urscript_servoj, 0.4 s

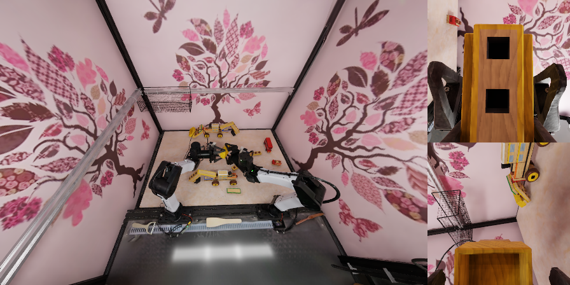R joints 45 82 39 34 15 97, 340 -29 215, 86 49 -16, -18 0 -98, 91. L joints -24 97 47 51 66 -101, 302 -1 224, 0 -100 -1, 18 -1 98, 52. Camera -140 80 871, 64 -3 -77, -4 -100 0
servoj([0.7828, 1.4353, 0.6806, 0.5869, 0.2640, 1.6986]) # right
rq_move(3) # right
servoj([-0.4148, 1.6975, 0.8216, 0.8924, 1.1479, -1.7664]) # left
rq_move(112) # left

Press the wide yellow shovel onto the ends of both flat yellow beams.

servoj([0.7750, 1.4365, 0.6800, 0.6012, 0.2405, 1.6944]) # right
rq_move(226) # left
